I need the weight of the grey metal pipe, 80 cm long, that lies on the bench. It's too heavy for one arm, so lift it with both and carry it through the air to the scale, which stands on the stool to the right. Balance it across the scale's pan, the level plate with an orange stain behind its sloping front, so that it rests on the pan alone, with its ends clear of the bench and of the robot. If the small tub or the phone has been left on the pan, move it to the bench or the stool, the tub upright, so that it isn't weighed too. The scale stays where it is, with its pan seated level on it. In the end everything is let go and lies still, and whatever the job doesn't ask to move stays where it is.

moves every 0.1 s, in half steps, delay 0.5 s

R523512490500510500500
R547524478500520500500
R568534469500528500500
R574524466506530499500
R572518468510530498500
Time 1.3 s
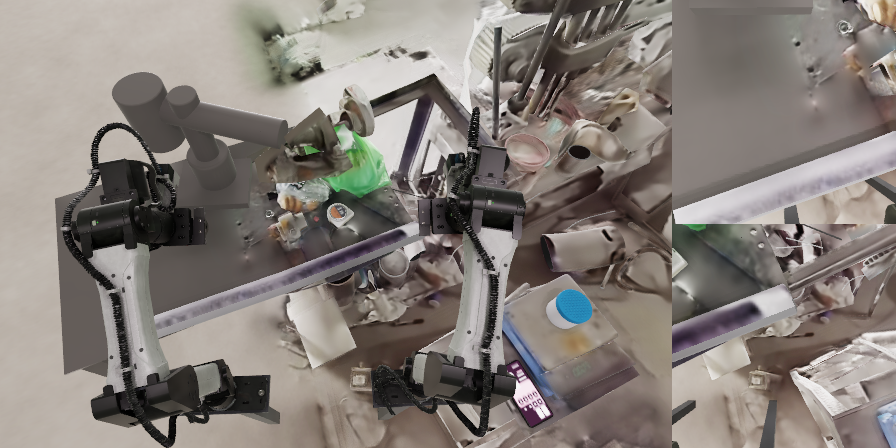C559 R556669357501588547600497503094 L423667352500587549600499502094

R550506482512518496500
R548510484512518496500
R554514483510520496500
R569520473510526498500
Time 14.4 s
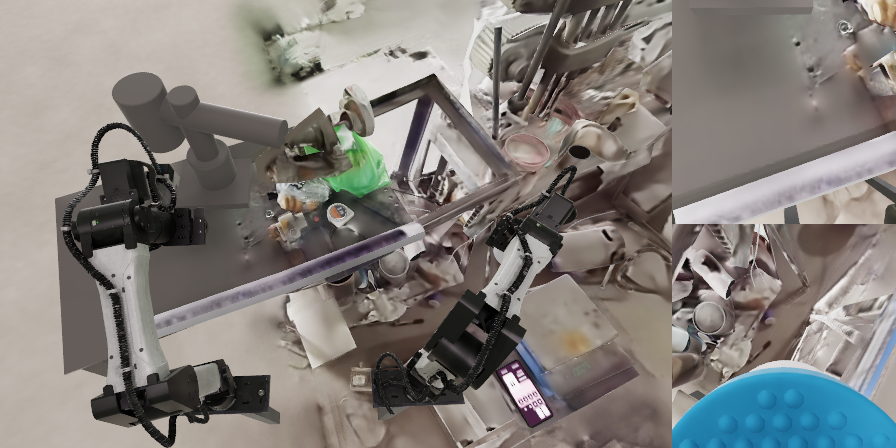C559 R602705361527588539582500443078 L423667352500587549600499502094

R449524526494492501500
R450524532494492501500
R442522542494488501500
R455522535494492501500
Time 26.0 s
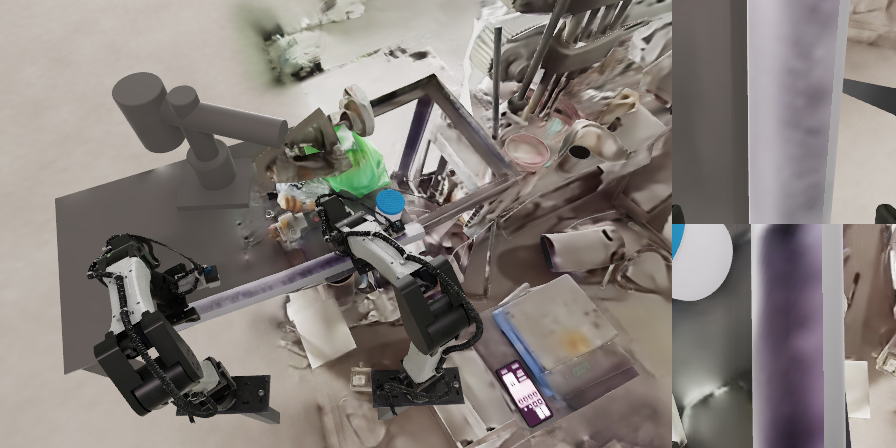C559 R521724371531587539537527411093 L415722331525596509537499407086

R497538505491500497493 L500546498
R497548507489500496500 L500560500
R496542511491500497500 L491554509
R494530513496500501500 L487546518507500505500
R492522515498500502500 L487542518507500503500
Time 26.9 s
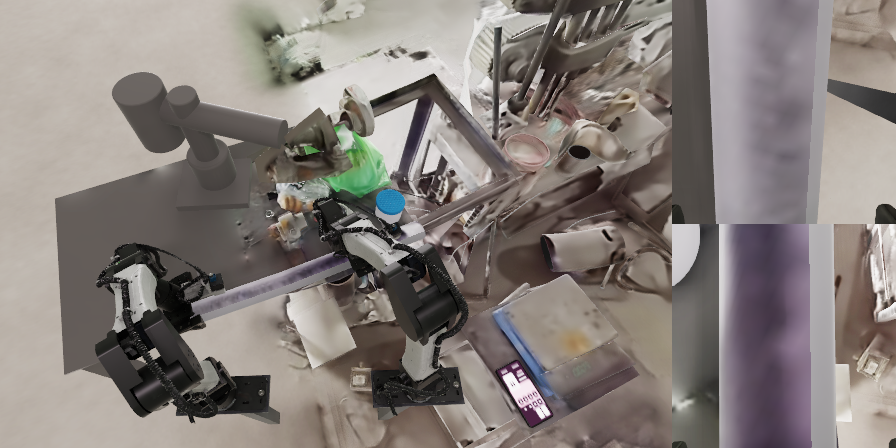C559 R522733371535588532538517409087 L417729329526596507537497407086

R494518511499500504500 L492532511
R495516509 L491530509
R495512509 L491524509
R495508507 L491518509
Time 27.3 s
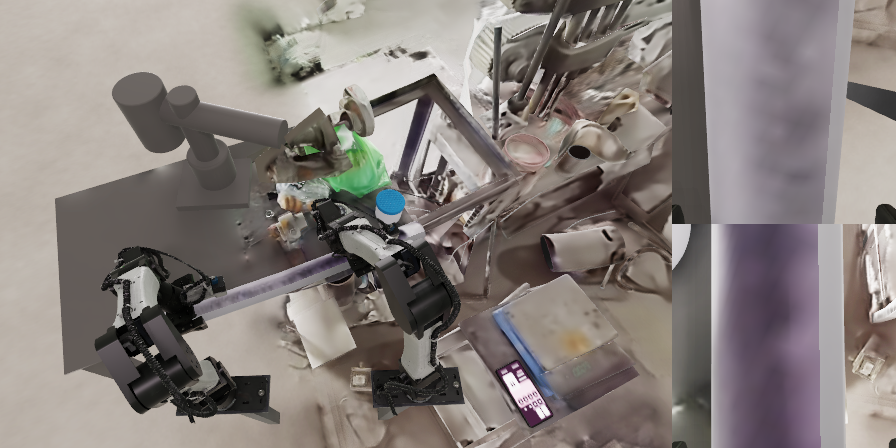C559 R521735372536588530538516409087 L416733329525596508537498407086

R495506507 L491516509
R497506505 L493516507
R497506507 L495512507
R497506505 L497506505
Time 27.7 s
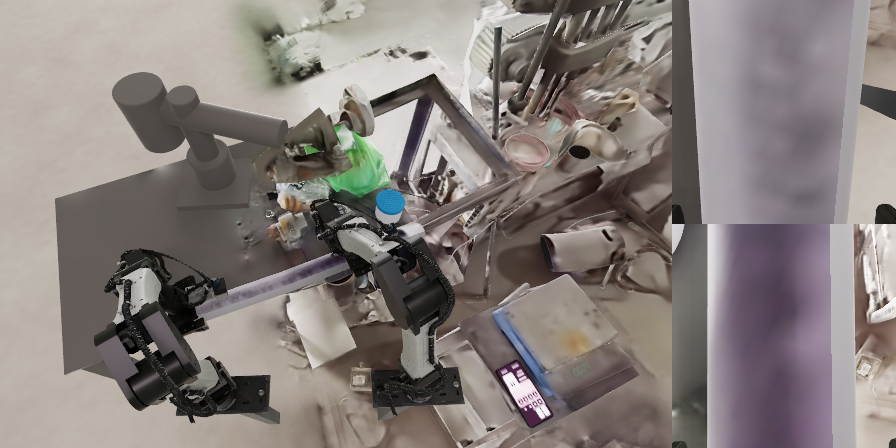C559 R521737372537588529538514409087 L416735329525596508537498407086

R496506503 L499502504
R498506502
R500506500
R502504498
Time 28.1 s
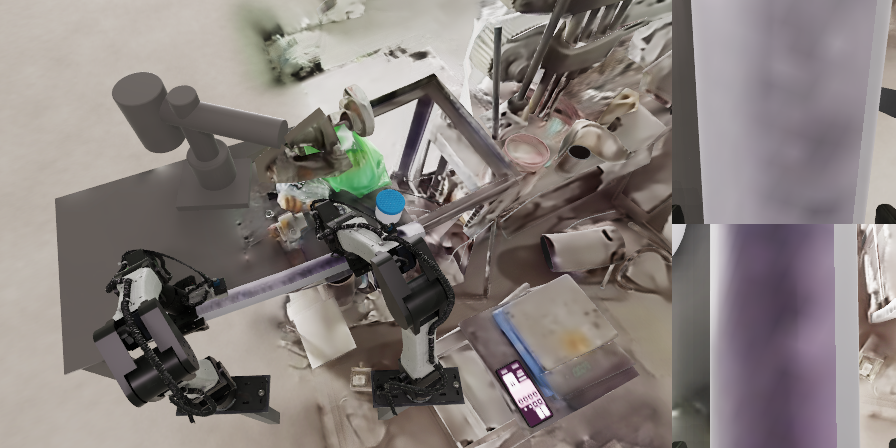C559 R521737373536588530538515409087 L416737330525596509537499407086

R504504497
R504502497
R504502497
R504502497
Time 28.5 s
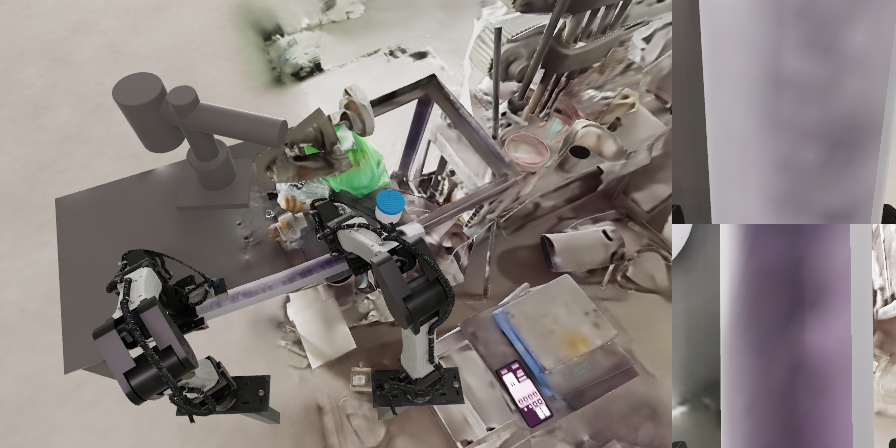C559 R520737373534589530538517409087 L415737331525596509536500407086

R501502496
R501502496
R501502496
R502502498
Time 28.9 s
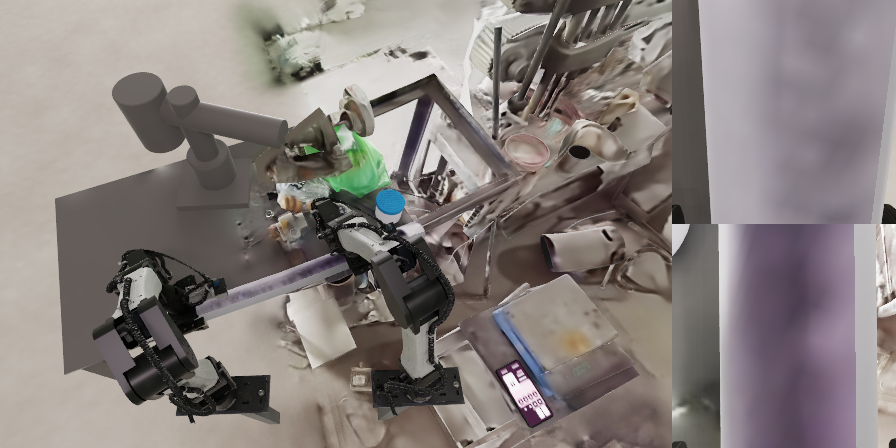C559 R520737374534589530538516409087 L415737331525596509536500407086

R502502498498502498460 L502500498498502500460
R501502496498502498460 L502500498498502500460
R502502498498500498460 L500500498498500500460
R498500502500500500460 L497498505502500502460
R498500502500500500460 L497498505502500502460
R498500502500500500460 L499498504500500502460
L497498505
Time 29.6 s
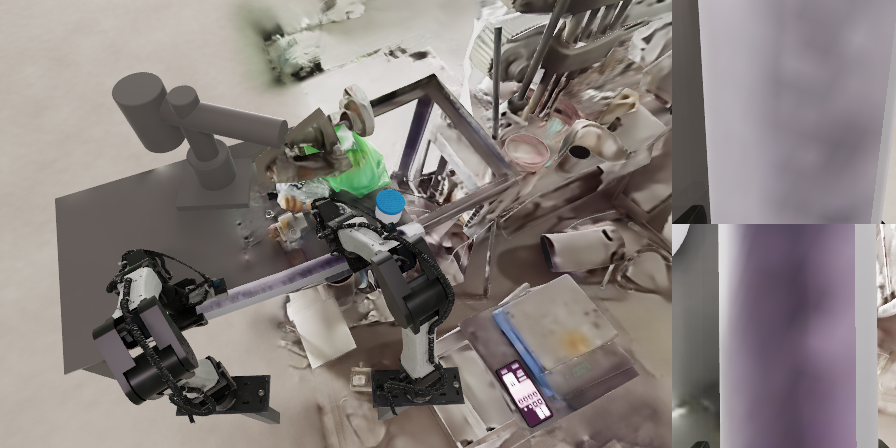C559 R520738373535589529538515409056 L416737330525596508536499407054

L496500503
L496500503
L496500503
R502488498500502500490 L496486503
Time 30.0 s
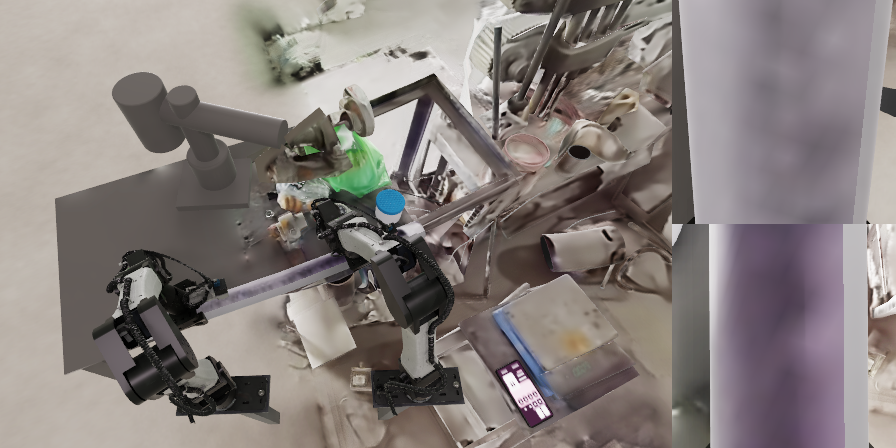C559 R520738373535589529538515409056 L416737330525596508536499407054

R505476493 L499474504502502502490
R515462481500506500490 L503462504502506502490
R524448470500510500490 L509448505500508502490
R524450470500510500490 L509448505502508502490
R524450472500508500490 L507450505502508502490
R521452478504508499490 L507456507504506499490
R519452481504508499490 L506456509506506501490
R518452483506508499490 L506458511508506501490
R518452485506506499490 L506458511508506501490
R516454487508506499490 L506462511508504501490
R515456494508504499490 L506470511510504498490
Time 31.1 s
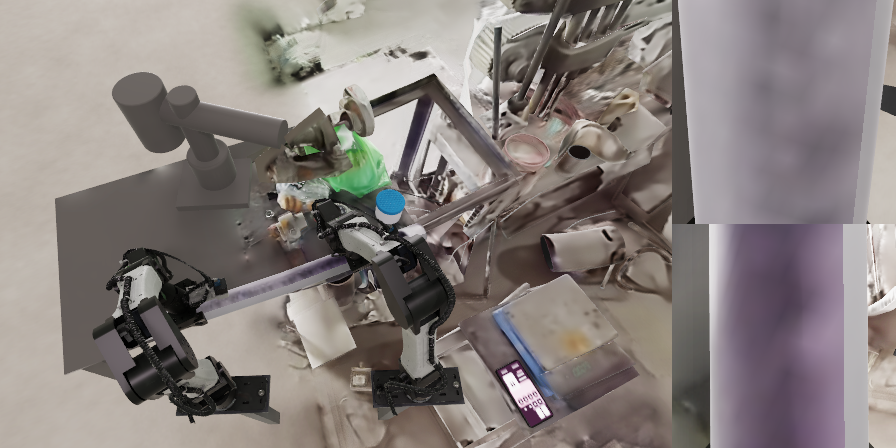C559 R521737371535590526537512408056 L416736329525597505535496406054

R514462500510504496490 L506482513510502496490
R509474505508502497490 L504494514510502496490
R507486507506502497490 L502500514508500497490
R504492510 L500502512506500499490
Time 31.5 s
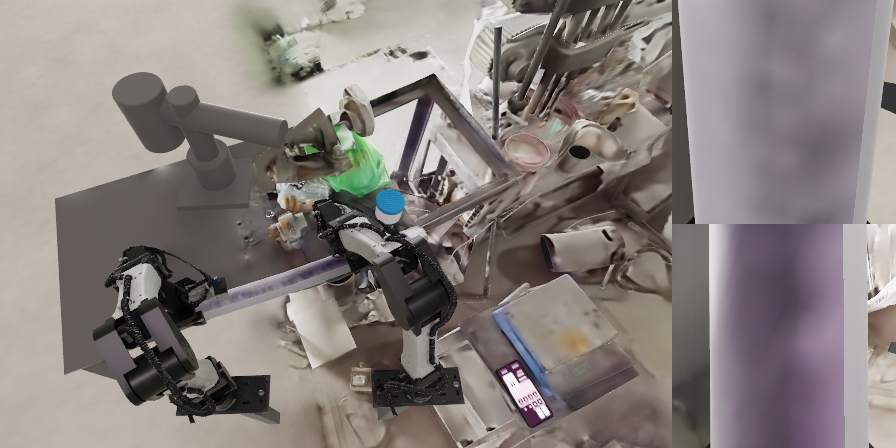C559 R522736369534591524535512407056 L416733329524597504534495406054

R502494510 L500502512
R502494510 L500502512
R502494510 L500502512
R502494510 L500502510
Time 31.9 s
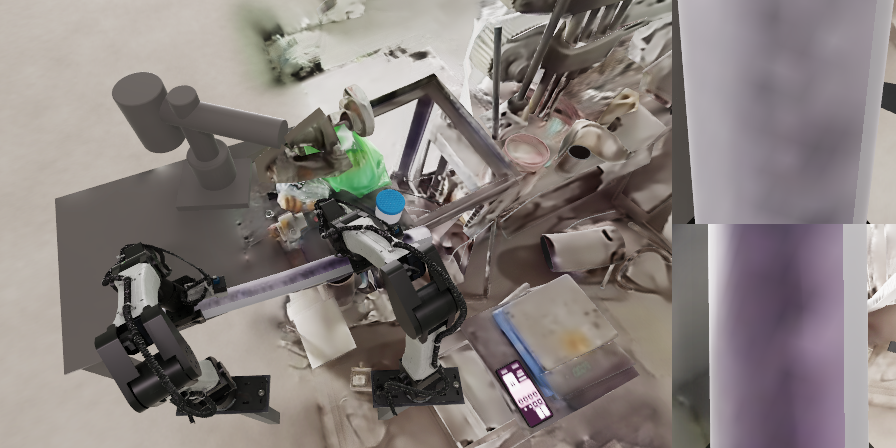C559 R523732368535590525534513407056 L417731329525597505532497405054

R502496510 L500502510
R499498508 L497502509
R499498508 L499502506
R501498506 L499502504
R501498504
hold
